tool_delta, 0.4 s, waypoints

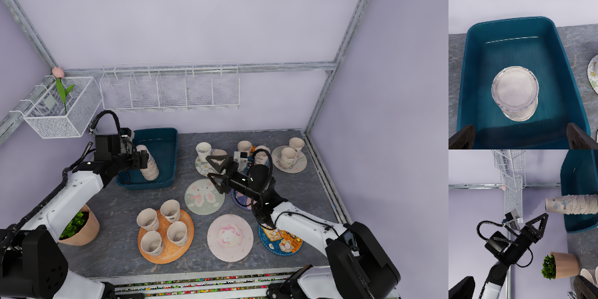R -46 552 399, -86 0 52, -1 100 -1, 92. L -344 620 502, 3 66 75, 100 -2 -2, 84. Camera 818, 0 76 66, 100 0 0

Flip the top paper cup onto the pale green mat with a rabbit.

R503500500500502500501 L503496553502501500501
